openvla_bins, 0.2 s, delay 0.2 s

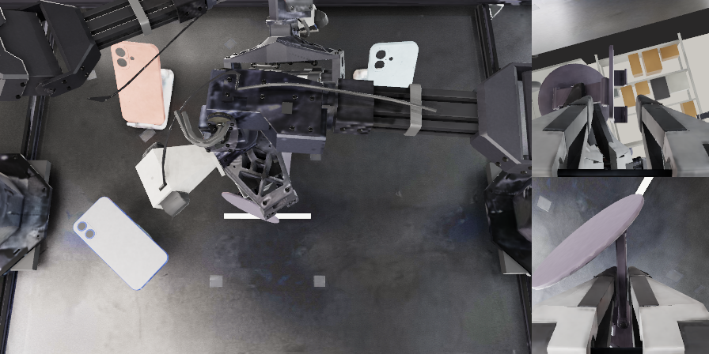R -7 9 654, 16 39 91, -48 -77 42, 6. L 29 -64 651, 7 93 35, 96 3 -27, 30. Camera 805, -1 -28 -96

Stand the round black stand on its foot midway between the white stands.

128 128 128 128 128 128 0 127 131 129 128 128 128 127
